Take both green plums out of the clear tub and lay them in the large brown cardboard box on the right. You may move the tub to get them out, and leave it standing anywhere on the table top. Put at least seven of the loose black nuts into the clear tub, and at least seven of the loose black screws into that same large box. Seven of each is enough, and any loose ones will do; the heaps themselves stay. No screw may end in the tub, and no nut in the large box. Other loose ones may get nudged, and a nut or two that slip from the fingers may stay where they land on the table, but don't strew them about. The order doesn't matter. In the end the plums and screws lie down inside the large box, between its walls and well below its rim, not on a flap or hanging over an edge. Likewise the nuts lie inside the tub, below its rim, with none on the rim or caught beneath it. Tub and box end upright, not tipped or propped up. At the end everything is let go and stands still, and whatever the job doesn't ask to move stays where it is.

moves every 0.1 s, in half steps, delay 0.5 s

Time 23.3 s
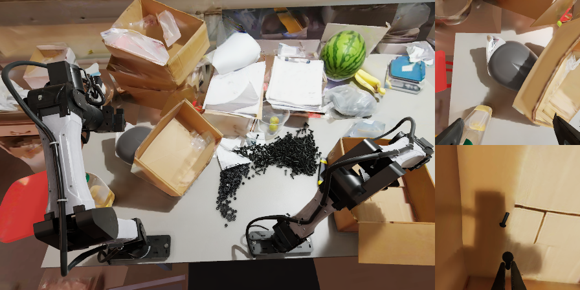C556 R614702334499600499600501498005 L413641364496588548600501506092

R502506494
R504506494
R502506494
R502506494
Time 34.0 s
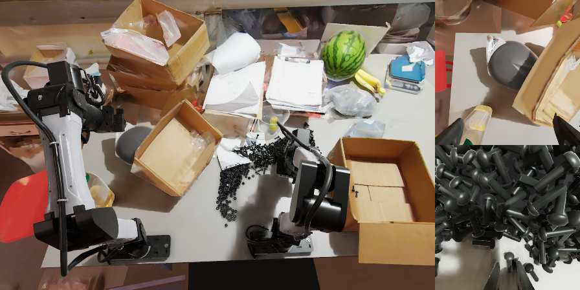C556 R555716359503597525598502482015 L413641364496588548600501506092

hold
hold
hold
hold
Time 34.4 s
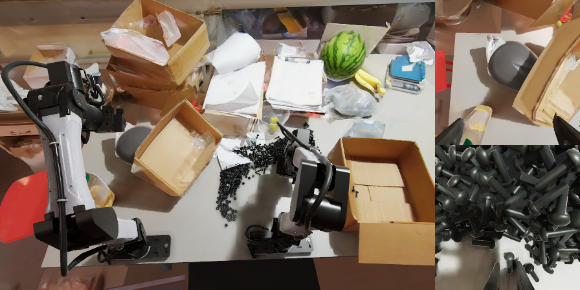C556 R555716359503597525598502482005 L413641364496588548600501506092

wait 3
R504442500506500498496
R508384500510498499496
R512336501514496497496
R518318499516494495496
R549352474506492496496
R580382462498490498496
R614412458498486498496
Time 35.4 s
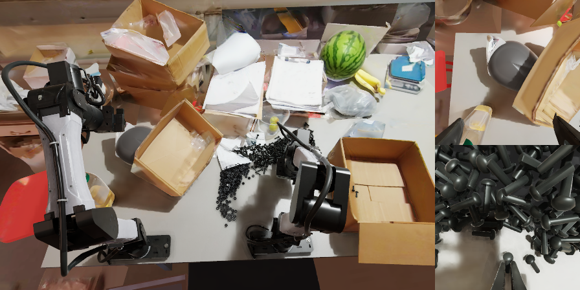C556 R554711354501598519598502482005 L413641364496588548600501506092

R630430458498480498496
R636442457498476500496
R636444455496472500496
R641444453498470498496
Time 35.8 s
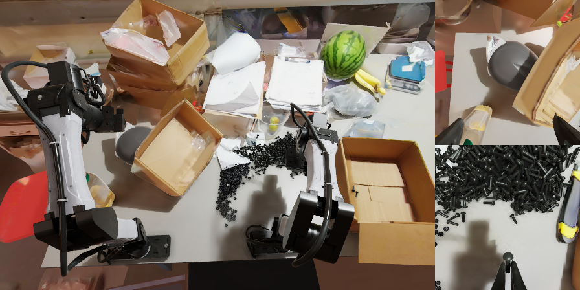C556 R562686348503598518598501479005 L413641364496588548600501506092

R643444451496472496496
R641474451494472496496
R639502451492474496496
R590576460488476501496
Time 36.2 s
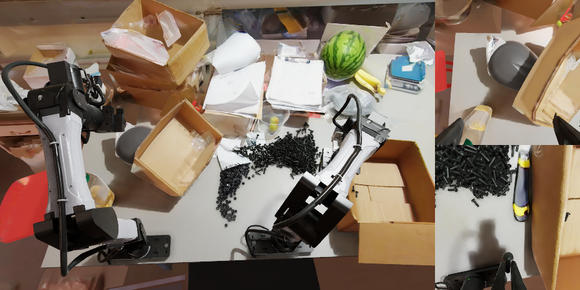C556 R585675338501599512597501478005 L413641364496588548600501506092

R544634470486478505496
R505656488486480505496
R486654493486482509496
R488624497490488507496
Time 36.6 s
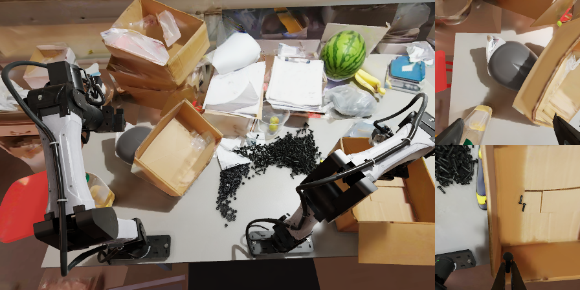C556 R608671330501600508599501484005 L413641364496588548600501506092

R488602499492492506496
R490572500496496504496
R490554500496496504496
R494532500
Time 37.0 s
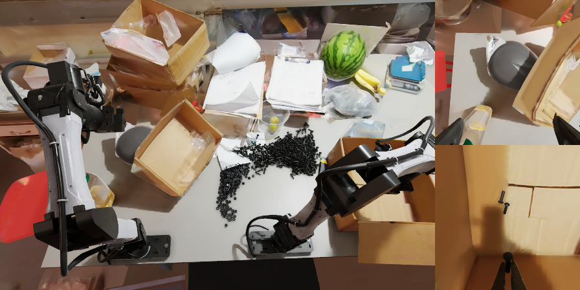C556 R614693327500600502600500492005 L413641364496588548600501506092

R494520502
R496514502
R496512502
R496512502
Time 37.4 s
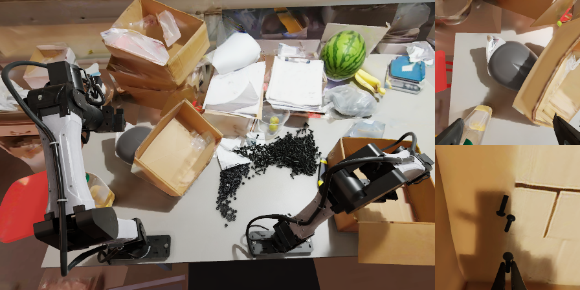C556 R613706326498600500600502494005 L413641364496588548600501506092

R496512502
R496512504
R496512504
R496512502
R496510502
R496510502
R496510502
R496510502
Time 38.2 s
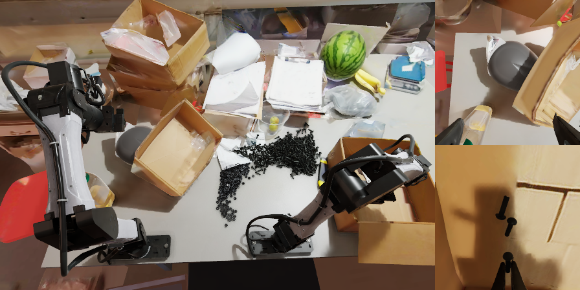C556 R613707326498600499600502494005 L413641364496588548600501506092

R496510502
R496506500
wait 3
R500500500500498500514
R500502500500500500512
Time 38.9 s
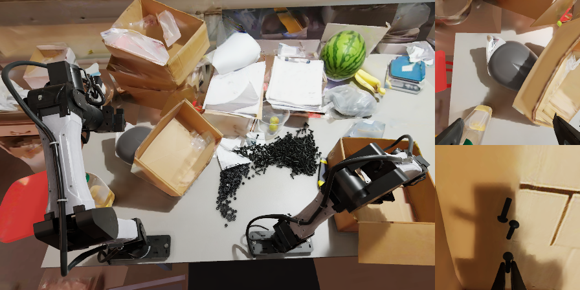C556 R613708326497600499600503494005 L413641364496588548600501506092

R500500500500500500508
hold
hold
hold
R510440504502496494500
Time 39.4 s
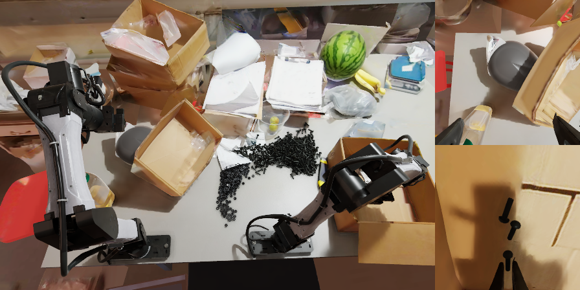C556 R613708326497600499600503495016 L413641364496588548600501506092

R518380509505494488500
R525328511507490482500
R527300513511490477500
R503304516509490480500
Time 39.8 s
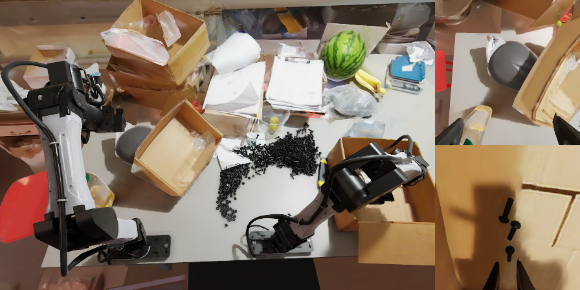C556 R613708326497600499600503495016 L413641364496588548600501506092

R481318521509490484500
R432392543507488488500
R393458559506490490500
R358504567504494496500
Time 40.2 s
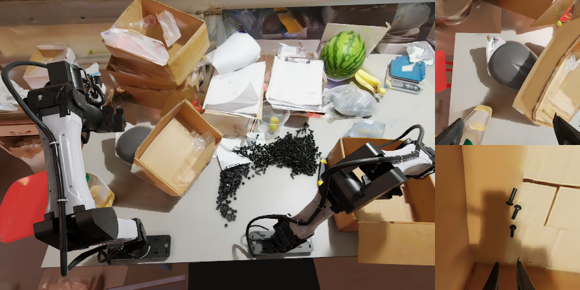C556 R613689326496600498600504498016 L413641364496588548600501506092

R356524567504500500500
R362530567504506498500
R362530567506508498500
R373548562506510498500
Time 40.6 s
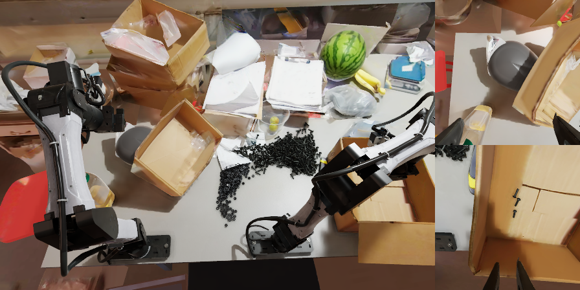C556 R603671333499600499600501510016 L413641364496588548600501506092

R383566558506512498500
R422600534500512502500
R457622512496510504500
R484614495494508504500
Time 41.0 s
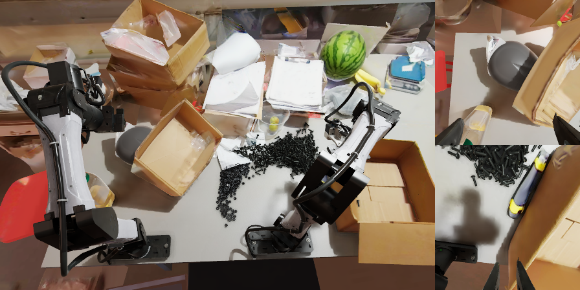C556 R578678345499600498598502521016 L413641364496588548600501506092

R491598490494504504500
R494562494
R496540496500508502500
R498518498500508502500
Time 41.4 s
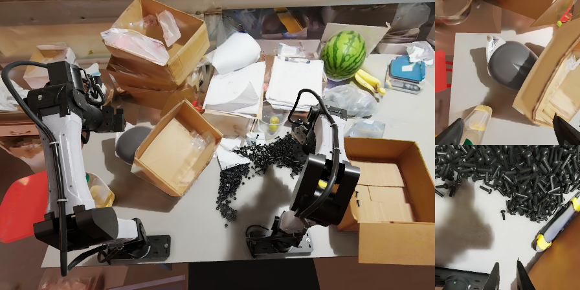C556 R564694354500600500597500523016 L413641364496588548600501506092

R498506500500506502500
R498500502502506500500
R498498502502506500500
hold
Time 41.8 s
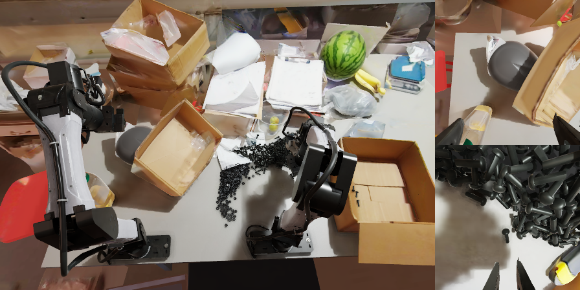C556 R563709353499600497597502522016 L413641364496588548600501506092

R500498502
R500498502
hold
hold
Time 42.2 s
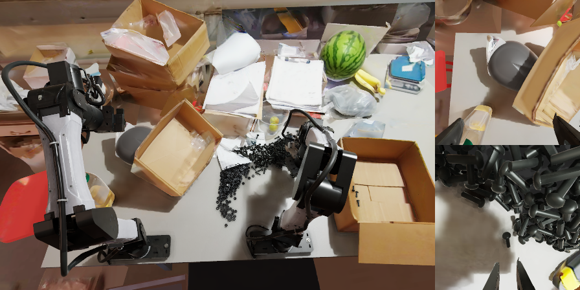C556 R563710353499600497598502522016 L413641364496588548600501506092

R500498504
R500496502
hold
hold
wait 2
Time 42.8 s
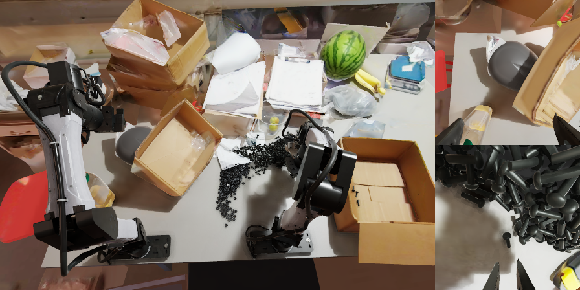C556 R563710353499600497598502521016 L413641364496588548600501506092

hold
hold
hold
hold
hold
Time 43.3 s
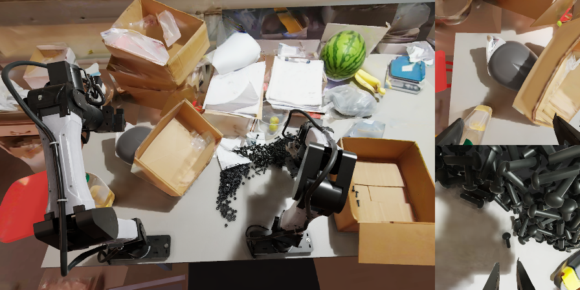C556 R563710353499600497598502520016 L413641364496588548600501506092

hold
hold
hold
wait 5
R498510502
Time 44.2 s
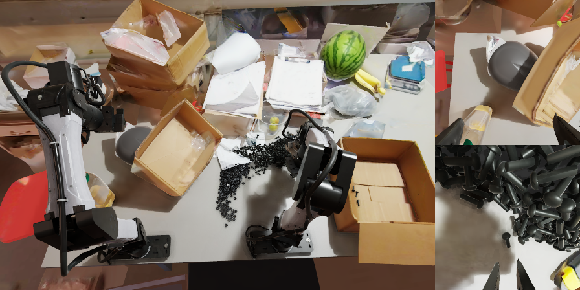C556 R563709353499600497598502520016 L413641364496588548600501506092

R498520504
R498524504
R494526496
R494522494494500502500
R494520492494500504500
R494520492494498504500
R494518492494498504500
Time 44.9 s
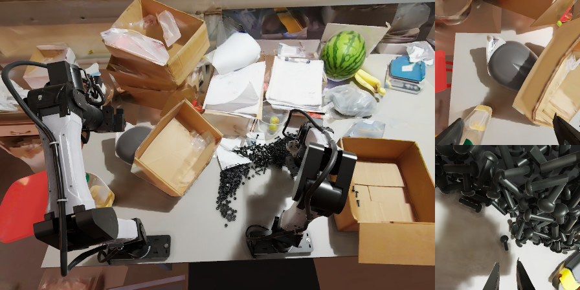C556 R563710354500600500598500519016 L413641364496588548600501506092

R494518492494498502500
R496518492494498502500
R496518492494498502500
R496518494494498502500
R496518494494498502500
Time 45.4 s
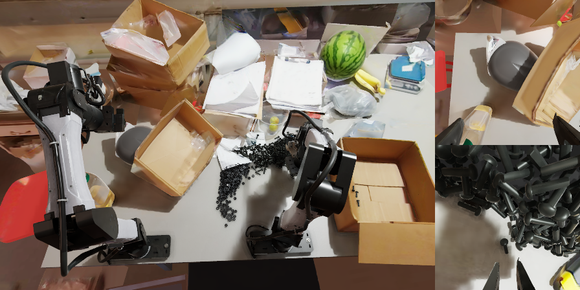C556 R563710354499600500598500519016 L413641364496588548600501506092

R496518494494498502500
R496518494494498502500
R496518492494498502500
R496514492
R498508496
R498506498
R498506498
R498506498
R498506498
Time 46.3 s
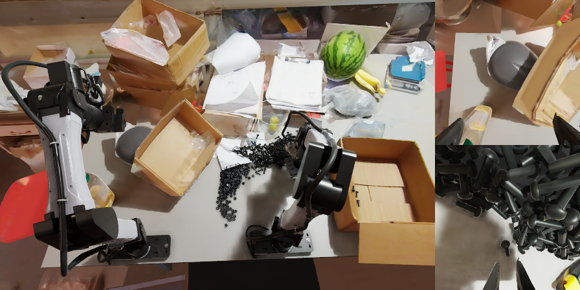C556 R562712353499600498598502519016 L413641364496588548600501506092

R498506498
R500504498
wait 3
R502510500
R500518498
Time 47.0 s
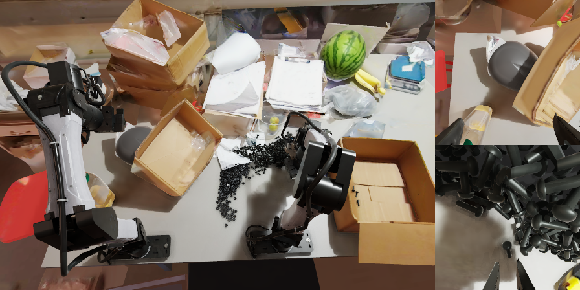C556 R562713353499600498598502520016 L413641364496588548600501506092

R500520496
R500516494
R500508498
hold
hold
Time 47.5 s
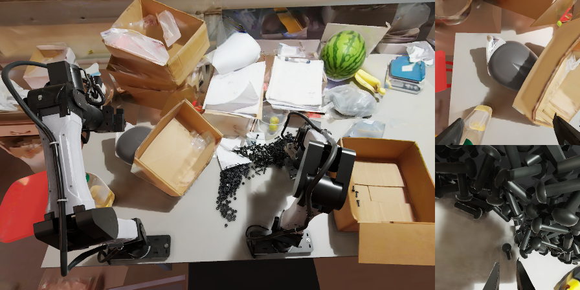C556 R562714354499600498598502520016 L413641364496588548600501506092

hold
R500500500500500500484
R500500500500500500484
R500500498
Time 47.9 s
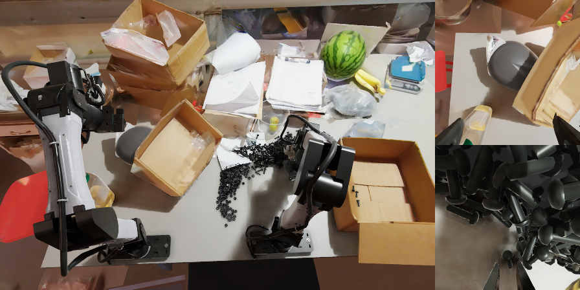C556 R562716353498600498598502520016 L413641364496588548600501506092

R500500500
R500500500
hold
hold
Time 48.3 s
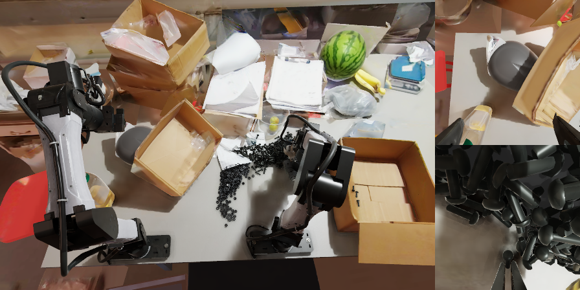C556 R562716353499600498598502520004 L413641364496588548600501506092

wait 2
R505446510506500498496
R509390522512502495496
R511340529516502493496
R514314539522504491496
R529320517518504493496
R544330504514506493496
R590376493510506495496
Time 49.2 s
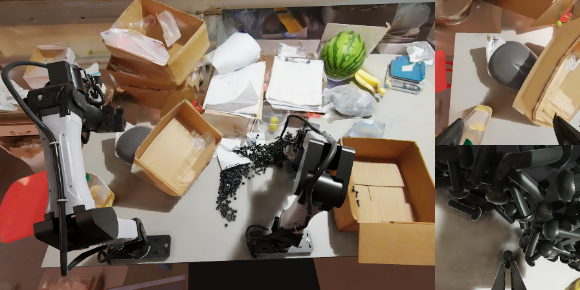C556 R561712351497600493598504520004 L413641364496588548600501506092

R629416482506502496496
R652456470502498496496
R656476466500492498496
R656476462500490496496
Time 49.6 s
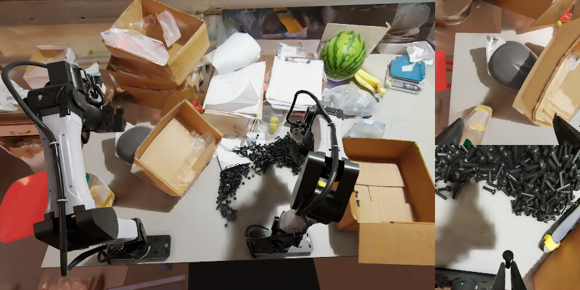C556 R565682353499600499599501517004 L413641364496588548600501506092

R656474460502488496496
R654484458500488496496
R654494458500488496496
R616554464498490500496
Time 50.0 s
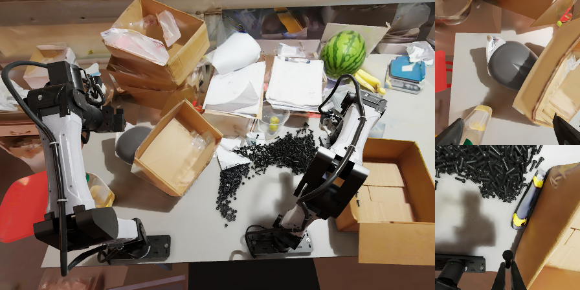C556 R587675349499600500599501510004 L413641364496588548600501506092

R578608468498492502496
R533632476496494504496
R503634476494500508496
R493608488496498506496
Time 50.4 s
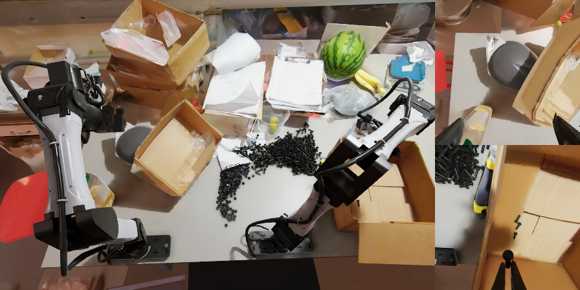C556 R613675343499600500600501510004 L413641364496588548600501506092

R490586494
R494558496
R496542492
R498522494
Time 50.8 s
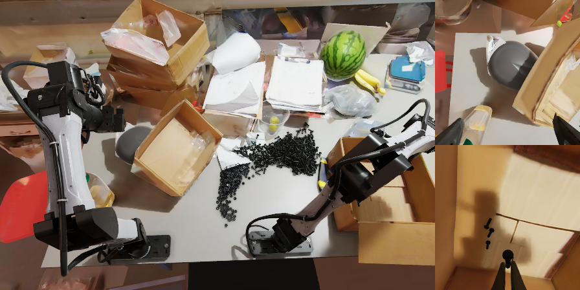C556 R622698341499600500599501512004 L413641364496588548600501506092

R500510494
R500504494
R502502494
R502502494
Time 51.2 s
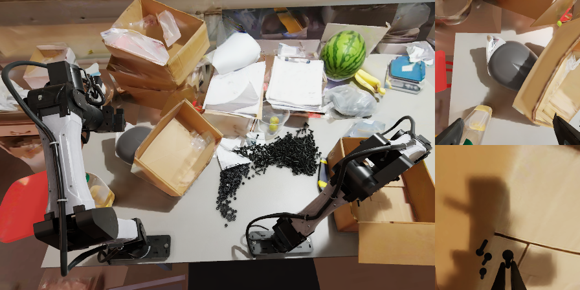C556 R621707341498600499599502512004 L413641364496588548600501506092

R502502494
R502502494
R502502494
R502502496
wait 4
R500500498500498500514
R500500498500498500514
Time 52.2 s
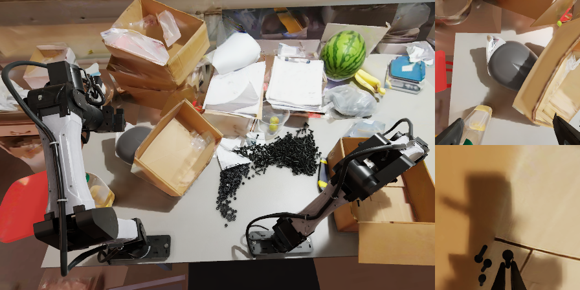C556 R621709340497600499599503512004 L413641364496588548600501506092

R500498498500500500510
hold
hold
hold
R508438502502500494500
